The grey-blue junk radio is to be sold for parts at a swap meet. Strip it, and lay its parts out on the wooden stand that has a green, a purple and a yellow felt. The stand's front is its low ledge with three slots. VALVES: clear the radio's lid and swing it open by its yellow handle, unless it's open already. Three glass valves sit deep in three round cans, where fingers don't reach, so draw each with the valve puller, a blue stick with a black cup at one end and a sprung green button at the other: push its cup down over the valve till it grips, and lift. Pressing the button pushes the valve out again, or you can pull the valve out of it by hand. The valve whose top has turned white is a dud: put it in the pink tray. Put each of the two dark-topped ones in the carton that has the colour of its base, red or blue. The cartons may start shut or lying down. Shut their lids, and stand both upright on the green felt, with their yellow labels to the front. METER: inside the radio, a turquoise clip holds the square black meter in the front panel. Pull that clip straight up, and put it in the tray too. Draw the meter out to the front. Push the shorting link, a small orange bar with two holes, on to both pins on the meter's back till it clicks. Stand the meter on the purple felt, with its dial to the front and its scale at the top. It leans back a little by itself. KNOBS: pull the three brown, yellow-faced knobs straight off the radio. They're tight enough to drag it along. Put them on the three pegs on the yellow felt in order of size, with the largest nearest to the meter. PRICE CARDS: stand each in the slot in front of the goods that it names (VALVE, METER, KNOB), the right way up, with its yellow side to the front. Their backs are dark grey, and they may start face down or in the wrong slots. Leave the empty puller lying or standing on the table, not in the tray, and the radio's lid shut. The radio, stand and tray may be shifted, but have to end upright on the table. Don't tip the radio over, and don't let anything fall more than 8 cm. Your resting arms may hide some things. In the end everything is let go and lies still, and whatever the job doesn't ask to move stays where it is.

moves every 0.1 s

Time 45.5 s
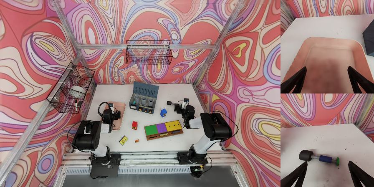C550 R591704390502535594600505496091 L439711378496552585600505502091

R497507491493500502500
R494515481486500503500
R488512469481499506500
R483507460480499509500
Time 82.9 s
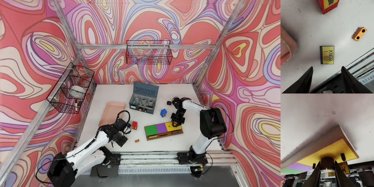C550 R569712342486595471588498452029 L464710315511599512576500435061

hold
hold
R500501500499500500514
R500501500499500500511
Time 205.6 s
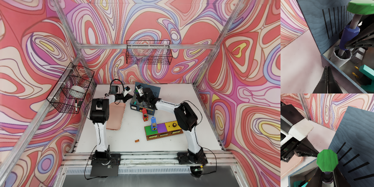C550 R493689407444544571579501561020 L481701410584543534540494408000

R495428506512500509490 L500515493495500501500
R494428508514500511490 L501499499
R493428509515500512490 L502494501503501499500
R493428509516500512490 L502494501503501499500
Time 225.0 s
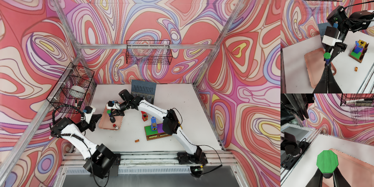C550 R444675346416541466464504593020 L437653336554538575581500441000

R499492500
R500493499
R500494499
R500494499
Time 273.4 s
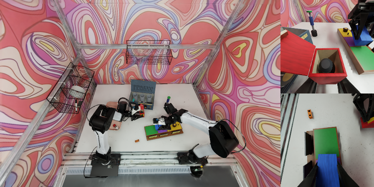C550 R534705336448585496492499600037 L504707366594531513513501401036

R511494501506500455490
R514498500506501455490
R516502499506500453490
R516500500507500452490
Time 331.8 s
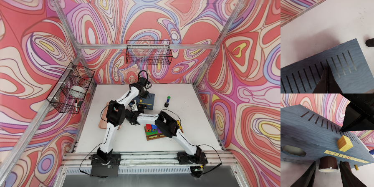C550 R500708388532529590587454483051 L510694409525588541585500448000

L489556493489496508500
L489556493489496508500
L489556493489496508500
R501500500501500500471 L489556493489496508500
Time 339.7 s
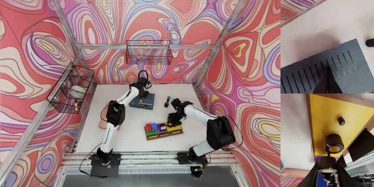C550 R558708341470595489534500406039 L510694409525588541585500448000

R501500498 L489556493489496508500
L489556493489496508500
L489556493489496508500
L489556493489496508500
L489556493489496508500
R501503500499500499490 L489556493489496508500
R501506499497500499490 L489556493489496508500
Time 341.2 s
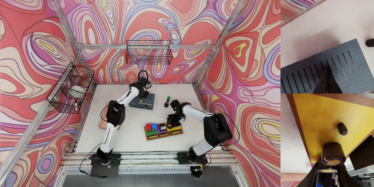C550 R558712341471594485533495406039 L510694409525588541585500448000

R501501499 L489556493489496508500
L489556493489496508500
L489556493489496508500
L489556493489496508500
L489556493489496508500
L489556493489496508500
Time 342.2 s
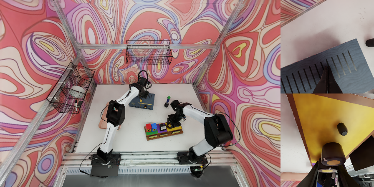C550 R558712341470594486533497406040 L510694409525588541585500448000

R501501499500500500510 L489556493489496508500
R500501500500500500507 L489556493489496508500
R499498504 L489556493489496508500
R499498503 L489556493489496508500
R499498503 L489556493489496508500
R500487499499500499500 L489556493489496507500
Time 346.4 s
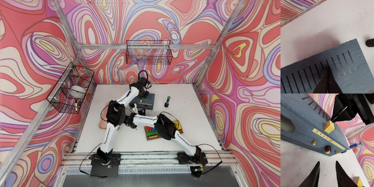C550 R507704375545530584572432486034 L510694409525588541585500448000

L489556493489496508500
L489556493489496508500
L489556493489496508500
L489556493489496508500
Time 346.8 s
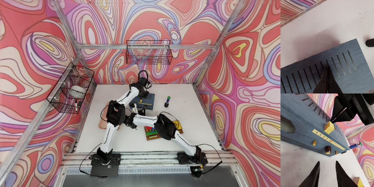C550 R506704375545529585572432486034 L510694409525588541585500448000

L489556493489496508500
L489556493489496508500
L489556493489496508500
L489556493489496508500
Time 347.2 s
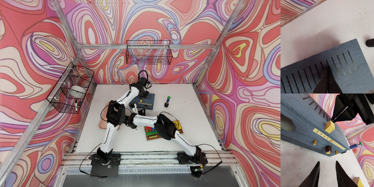C550 R507704375545529585571431486034 L510694409525588541585500448000

R501500506 L489556493489496508500
R501502511501500502500 L489556493489496508500
R504503516 L489556493489496508500
R507502519 L489556493489496508500
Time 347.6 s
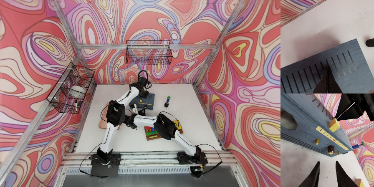C550 R507707377544529585570430487034 L510694409525588541585500448000

R509498521501501503500 L489556493489496508500
R507493520502500504500 L489556493489496508500
R504488518503500505500 L489556493489496508500
R502486516503500506500 L489556493489496508500
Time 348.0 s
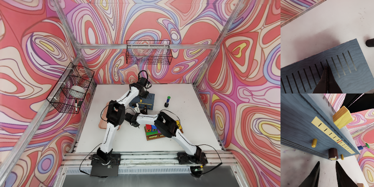C550 R511711381545529584568427488034 L510694409525587541585500448000

R501486514502500506500 L489556493489496508500
R503487514502501506500 L489556493489496508500
R503487514502501506500 L489556492489496508500
R502487514503502507500 L489556493489496508500
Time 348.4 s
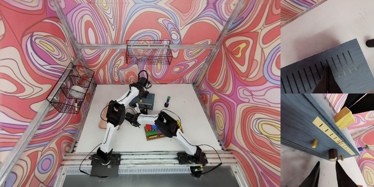C550 R512711382545528585567426489034 L510694409525587542585500448000

R502487513503502507500 L489556492488496508500
R502487512503502508500 L489556491488496507500
R502487512503502508500 L489556491488497507500
R502487512503502508500 L489556491488497507500
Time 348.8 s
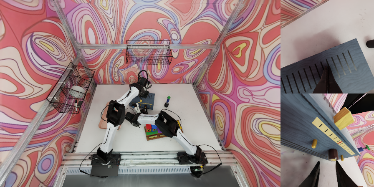C550 R512711383545528585567427489034 L510694410525587543586501448000

R501488511502502507500 L489556490488497508500
R500488508502502506500 L488556488487497508500
R498489505502501505500 L487556486486497508500
R497489504502501504500 L488556485485497508500
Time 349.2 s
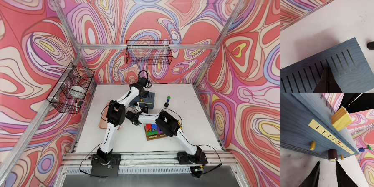C550 R513711384545529584569428488034 L510694411525586544586502449000

R497489503502501504500 L488556485485497508500
R497489503502500504500 L488556484485497508500
R496489503502500503500 L487556484485497508500
R496490503503500503500 L487556484485497508500
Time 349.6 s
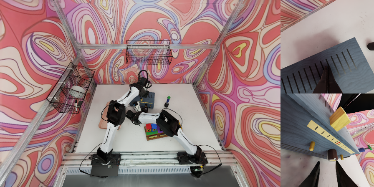C550 R513710385545530584570429488034 L510694411525586545586502449000

R496492502503500502500 L487557483485497508500
R497493501 L487557482484497508500
R497494501 L487557482484497508500
R497495501 L487558481484497508500
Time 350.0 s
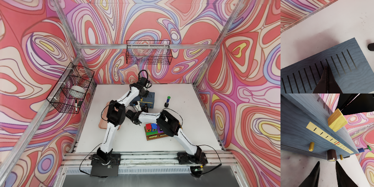C550 R513709385545530584571430488034 L510694412525585546586502449000

R497496501 L486558481484497508500
R497497501 L486558481484497508500
R498498500 L486558481483498508500
R498499500 L486558480483498508500
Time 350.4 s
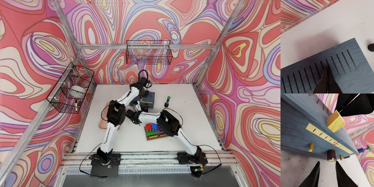C550 R513708385545530584571431487034 L510694412525585546586503449000

R498499499 L486558480483498508500
R498499499 L487558480483498508500
R497497499502499500506 L487558480483498508500
R496496499502498501506 L486558480483498508500
R497495498502498501511 L486558480483498508500
R499496496501497499507 L486558479483498508500
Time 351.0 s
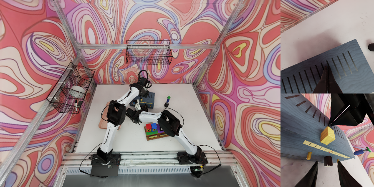C550 R511703387542529586576436484044 L510694412525585546586502449000

R503506492498497495510 L487557480483498508500
R507518489494497491507 L486557480483498508500
R508527488492497489500 L486557480483498508500
R508528488492497489500 L486557480483498508500
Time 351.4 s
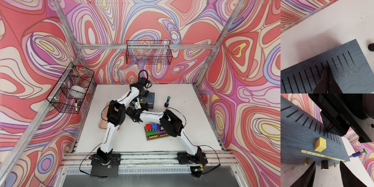C550 R510700387541527587577439483052 L510694412525585546586502449000

R508527492493498491500 L487556480483498508500
R507526496494498492500 L487557480483498508500
R507523500495498494500 L486557480484498508500
R508523502495498494500 L486556480483498508500
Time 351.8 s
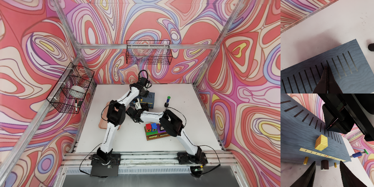C550 R511702388541527587576436484052 L510694412525585546586502449000

R509524501494498494500 L486557480483498508500
R508522500494498494500 L486556480484498508500
R504521498494498495500 L486556480484498508500
R504521497494498495500 L486557480483498508500
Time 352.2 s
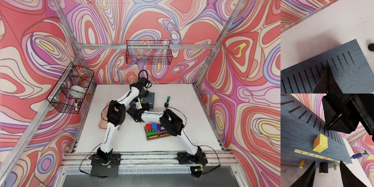C550 R513702389541526587574435485052 L510694412525585546586502449000

R504520497494499496500 L486557480483498508500
R504521497494499496500 L486557480483498508500
R504521497495499497500 L487556480483498508500
R504520497495499497500 L487556480483498508500
R504520497495499497500 L487556480483498508500
R503519497495499497500 L486556480483498508500
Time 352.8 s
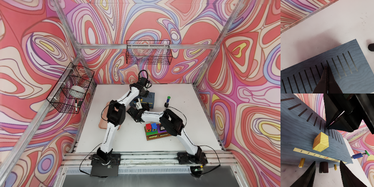C550 R513703389541527587574434486052 L510694412525585546586502449000

R502517497496499497500 L486556480483498508500
R501514497496499497500 L486557480483498508500
R501513497497499497500 L486557480483498508500
R500510497498499498500 L487557480483498508500
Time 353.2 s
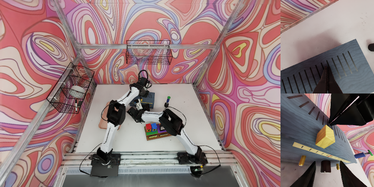C550 R514706389541529586573432488052 L510694412525585546586502449000

R500505497 L487557480483498508500
R498500499 L487556480483498508500
R497498500 L486556480483498508500
R498497500 L486556480483498508500
R498497500 L486557480483498508500
R499497501 L487557480483498508500
R499498501 L487557480483498508500
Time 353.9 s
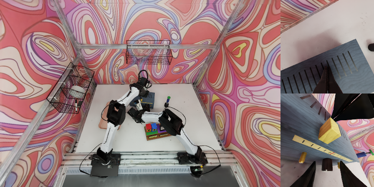C550 R515708389541530586572431489052 L510694412525585546586502449000

R499498501 L486556480483498508500
R499498500 L486556480483498508500
R499498500 L486556480483498508500
L487557480483498508500
L487557480483498508500
L487557480483498508500
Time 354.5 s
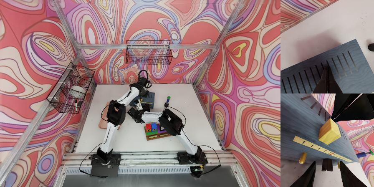C550 R514708389541530586572432489052 L510694412525585546586502449000

R500498500500500500460 L486556480483498508500
R500498500500500500460 L486557480483498508500
R500498500500500500475 L486557480483498508500
R500498500500500500488 L487557480483498508500
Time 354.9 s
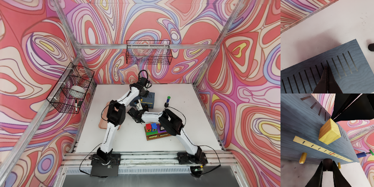C550 R514708389541530586572432489021 L510694412525585546586502449000

R500498500500500500488 L487557480483498508500
R500498500500500500488 L486557480483498508500
R498501497499499499490 L486556480483498508500
R496503493498498498490 L486557480483498508500
R497504486499499499490 L487557480483498508500
R498504480 L487556480483498508500
R498504476 L487556480483498508500
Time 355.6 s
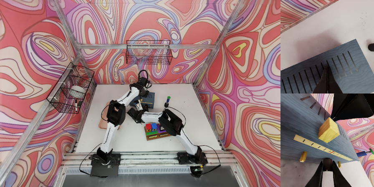C550 R514708388541529586573433488021 L510694412525585546586502449000

R498503471499500498490 L486557480483498508500
R499502470 L486556480483498508500
R503500476 L486556480483498508500
R504497484 L487557480483498508500
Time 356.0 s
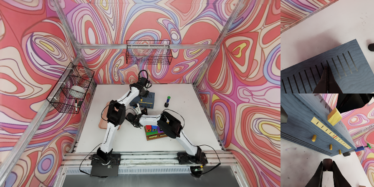C550 R512710379540531586572431491021 L510694412525585546586502449000

R503494489 L487556480483498508500
R501493493 L487556480483498508500
R500493496 L486557480483498508500
R501494497 L486557480483498508500
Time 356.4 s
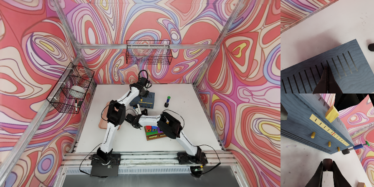C550 R512709378541531586572432490021 L510694412525585546586502449000

R501495498 L486556480483498508500
R501495498 L486557480483498508500
R500495499 L487556480483498508500
R500495499 L487557480483498508500
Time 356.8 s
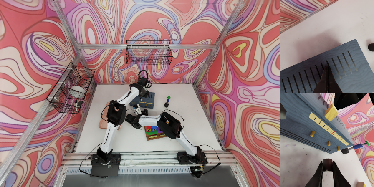C550 R513709377541531585572432490021 L510694412525585546586502449000

R500495500 L487556480483498508500
R500496500 L486557480483498508500
R500497500 L486556480483498508500
R500498500 L486557480483498508500
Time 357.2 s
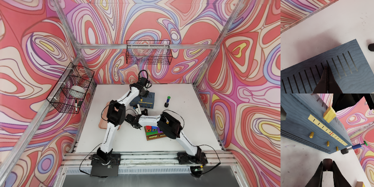C550 R513708377542530586572431489021 L510694412525585546586502449000

L487557480483498508500
L487557480483498508500
L486557480483498508500
R503496498498501502490 L489547484486498507500
R506493495495503503490 L492537488488498505500
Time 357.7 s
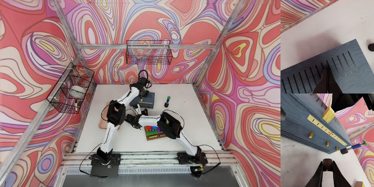C550 R513708377542530586572431488021 L510694412525585546586502449000

R507491493491506511490 L495524493491498503500
R506491491488509519490 L499511499495499501500
R511490486485512531490 L500503501497499500500
R517486481483515539490 L501496503499499498500
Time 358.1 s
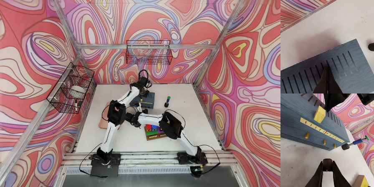C550 R513704374542543580582444487021 L510694412524586545586502449000

R530479473485515544490 L499488498499499498514
R541479467486514545490 L496479494500499498505
R549484459485513543490 L489467483500499498530
R546487458485512543490 L483456472501498498526
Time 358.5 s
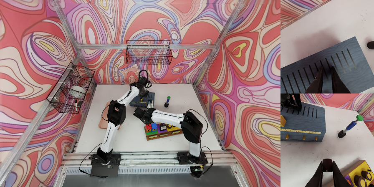C550 R529693365531565569595478478021 L509694409523588542586501449024

R541488458485512544490 L479450467502498498540
R539489457485511544490 L481446470504498497534
R538493457482511543490 L487450481506498496536
R537497455479511542490 L490461486505498496519
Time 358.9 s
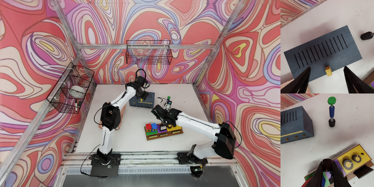C550 R547685353510580559592515464021 L504684400523588541586501449076

R534506460473513538490 L493474492504498497507
R531515462468514535490 L495480496503498497500
R526525470463516530490 L497480500504498497500
R522531473460516528490 L498478501505498496500
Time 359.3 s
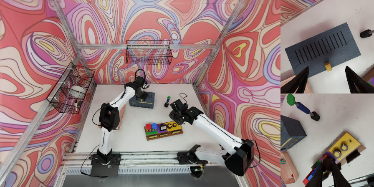C550 R563685347494592538572530437021 L503684398523589540586501449079

R518532477460515526490 L498478502505498496500
R514531482460515526490 L498478502505498496500
R512527491464514526490 L499478503505498496500
R511524500468514525490 L501482503504499497500
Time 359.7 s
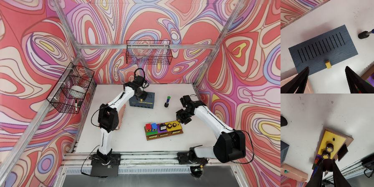C550 R575696345483598504547512413021 L503680397524587542586501449079

R509527500475511521490 L502490503503499498500
R505532497479508518490 L502497503
R497527493487503514490 L502499504
R491522492492500512490 L501499504
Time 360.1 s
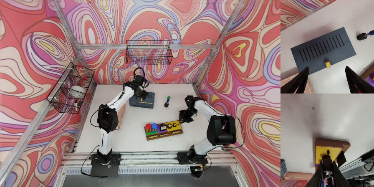C550 R580705346474596488535498407021 L503678397525587544587501450079

R489513493497499510490 L501499503
R489509494497499510490 L501500502
R489506494497499509490
R489506494497499509490
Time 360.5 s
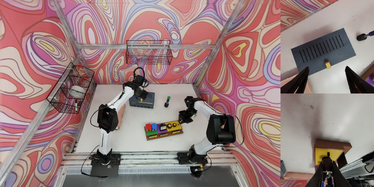C550 R580707346473595488536498407021 L503678398525586544587501450079

R489505493497499509490
R489505493497499509490
R491504494497499508490
R493502496498499506490
